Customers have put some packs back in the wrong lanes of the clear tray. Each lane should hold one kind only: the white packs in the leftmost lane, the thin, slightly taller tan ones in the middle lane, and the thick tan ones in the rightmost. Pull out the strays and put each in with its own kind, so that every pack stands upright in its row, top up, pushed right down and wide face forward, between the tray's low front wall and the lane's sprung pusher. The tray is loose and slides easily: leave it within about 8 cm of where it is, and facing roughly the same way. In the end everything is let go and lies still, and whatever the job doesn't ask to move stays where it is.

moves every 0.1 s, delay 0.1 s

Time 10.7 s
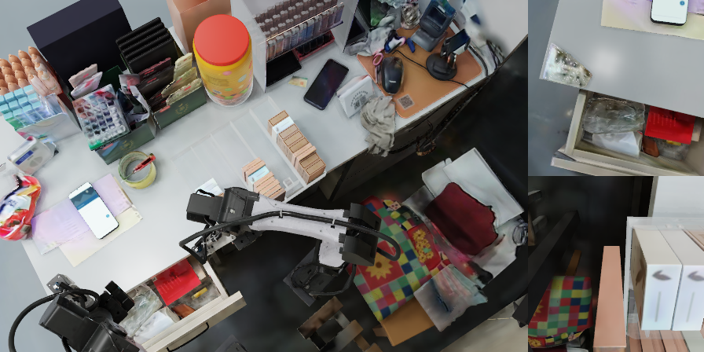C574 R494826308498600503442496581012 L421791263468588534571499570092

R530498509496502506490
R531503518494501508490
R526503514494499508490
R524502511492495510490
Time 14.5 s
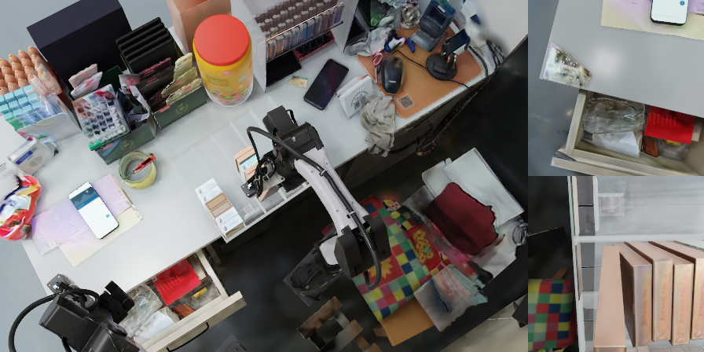C574 R514827338479597492444495583012 L421791263468588534571499570092

R500514491497501500490
R500514491497501500490
R501514490497501500490
R502511491
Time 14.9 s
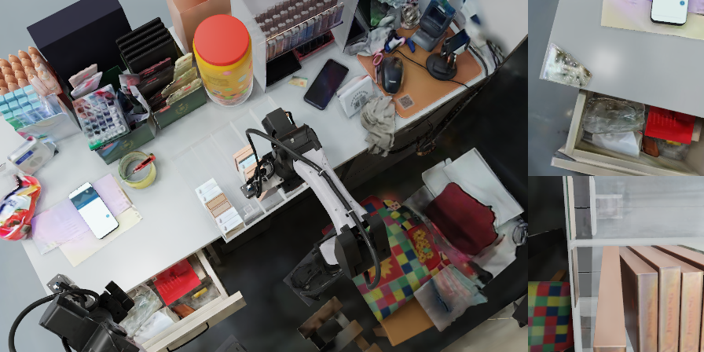C574 R514830338478597492444495583012 L421791263468588534571499570092

R503507492
R505505494
R507504496
R508503497
R510503499
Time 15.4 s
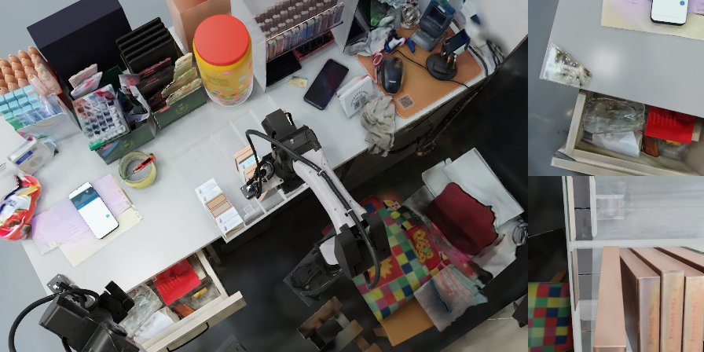C574 R514831338478597491444495583012 L421791263468588534571499570092

R511502500
R511502501
R509502501
R509502501
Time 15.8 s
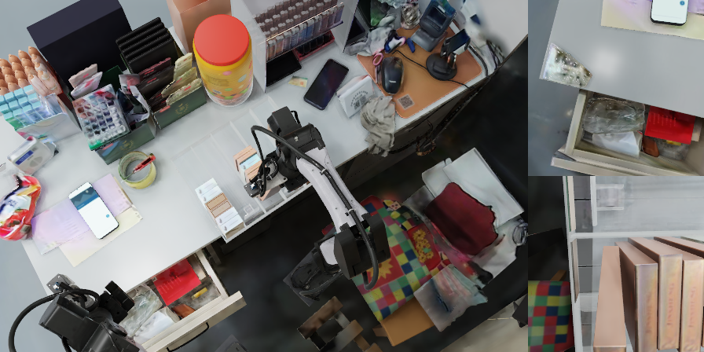C574 R516831339477597491445495583012 L421791263468588534571499570092

R511501503
R511501503
R511503501500501499490
R511505498
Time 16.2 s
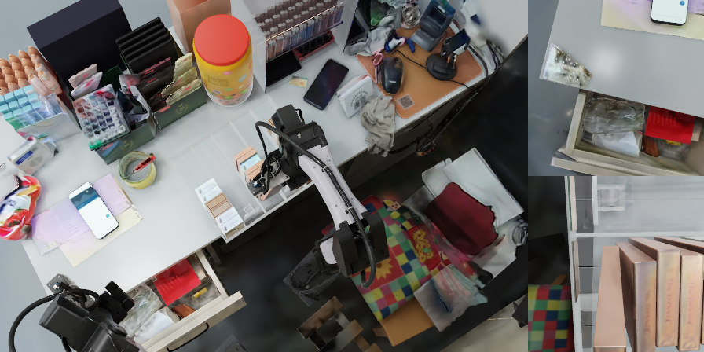C574 R516831339475596489444495583012 L421791263468588534571499570092

R512508496502501498490
R513510494503501498490
R513510494503502498490
R512510493503502496490
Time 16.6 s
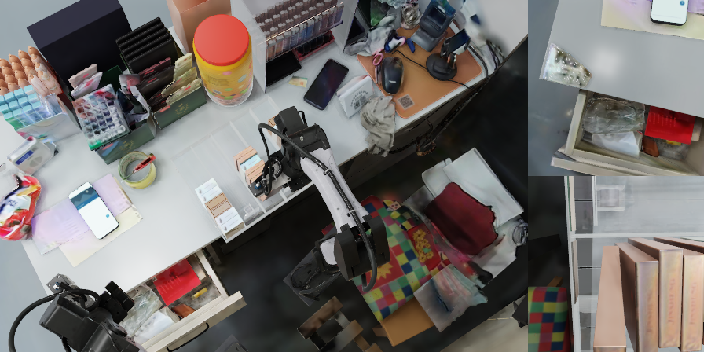C574 R517832339473596491444492583012 L421791263468588534571499570092

R511511491503502493490
R510511490504502491490
R510511489504502490490
R511511488504503490490
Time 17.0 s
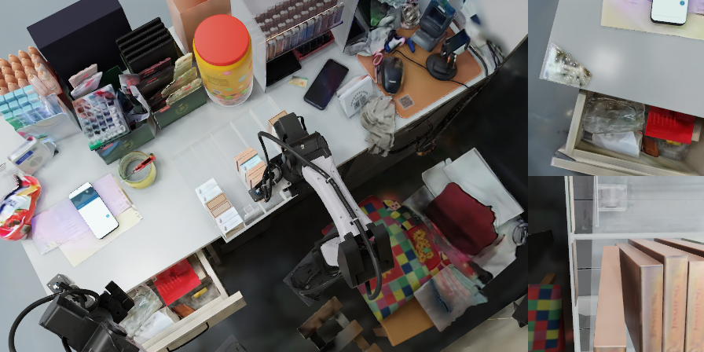C574 R517832337474597496444488582012 L421791263468588534571499570092

R511512488504504489490
R512511490503504491490
R511510491502504491490
R509510490503504490490
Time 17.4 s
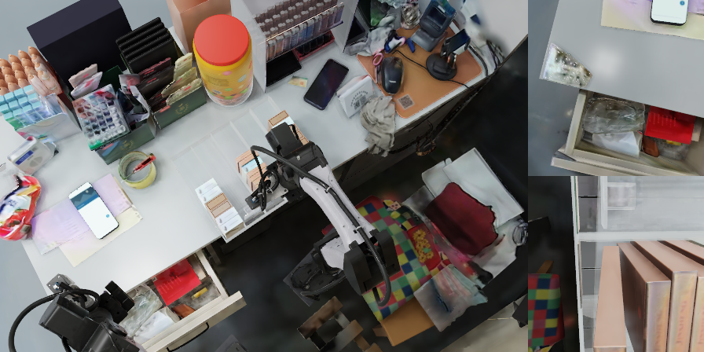C574 R516833335479598501443487581012 L421791263468588534571499570092

R508511489504504490490
R508511490504504490490
R508510490504505490490
R507510490504505490490
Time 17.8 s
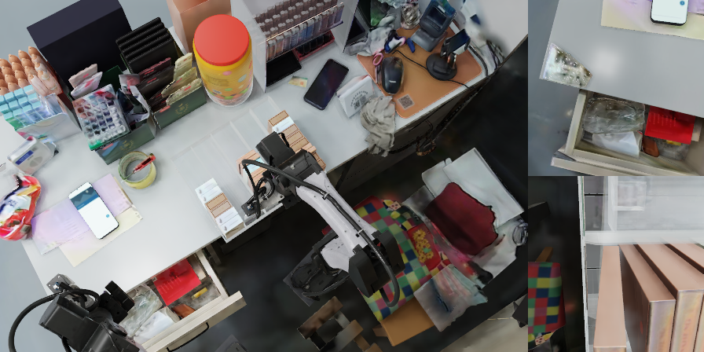C574 R515834333486599505442487580012 L421791263468588534571499570092

R508509491504505491490
R509510492503505493490
R509512493502504495490
R509514493501504496490
